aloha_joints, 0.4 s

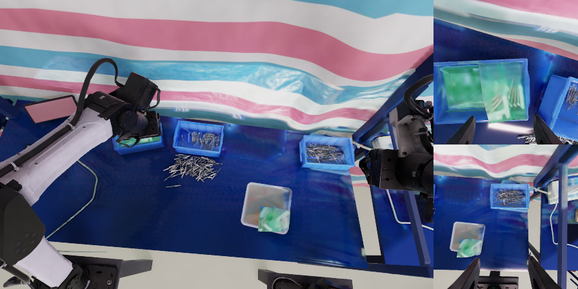R joints -12 78 98 -86 -5 -12, 271 -353 294, 44 1 -90, 2 -100 0, 52. L joints -22 109 87 -52 -10 -33, 406 181 99, 33 6 -94, 22 -98 1, 61. Camera 88 -52 763, 40 3 -92, 8 -100 0
[-0.383, 1.908, 1.524, -0.903, -0.173, -0.570, 0.66, -0.210, 1.360, 1.714, -1.493, -0.089, -0.210, 0.56]

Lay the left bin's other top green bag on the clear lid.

[-0.368, 1.915, 1.513, -0.879, -0.213, -0.594, 0.65, -0.215, 1.343, 1.739, -1.500, -0.089, -0.215, 0.55]
